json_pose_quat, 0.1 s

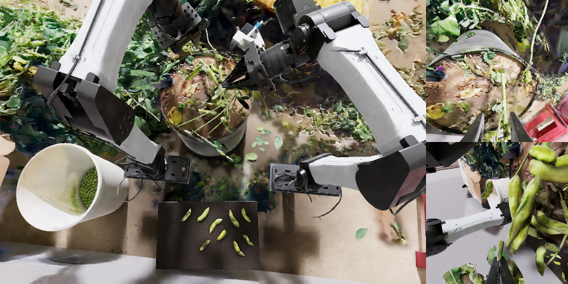R 168 20 461, -30 86 -42, -2 -45 -89, 3. L 281 123 420, 3 -20 -98, 61 -77 18, 30. Camera -71 5 927, 22 7 -97, 9 -99 -6
{"right": {"position": [0.168, 0.020, 0.461], "rotation": [0.522, -0.840, -0.069, 0.134], "gripper": 0.003}, "left": {"position": [0.281, 0.123, 0.420], "rotation": [0.101, 0.942, 0.320, -0.019], "gripper": 0.030}}

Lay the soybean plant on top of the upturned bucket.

{"right": {"position": [0.165, 0.034, 0.465], "rotation": [0.556, -0.817, -0.087, 0.128], "gripper": 0.000}, "left": {"position": [0.282, 0.122, 0.418], "rotation": [0.106, 0.936, 0.334, -0.032]}}
